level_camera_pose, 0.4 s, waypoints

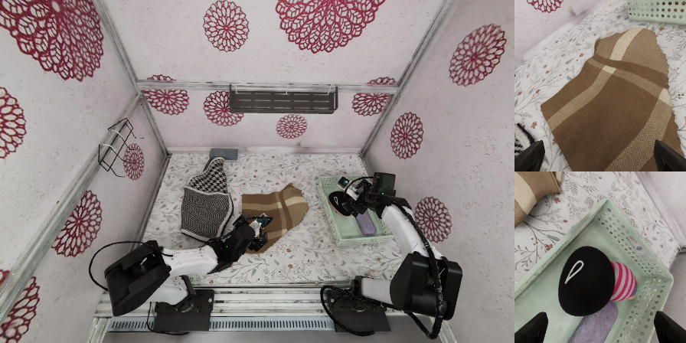R 400 731 483, -9 76 64, 63 -46 63, 92. L 8 791 382, 43 47 77, 72 34 -61, 92. Camera 902, 1 77 64, 100 -2 0
R600683371491576564563454563092 L502698345543547577572534439092

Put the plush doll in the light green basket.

done
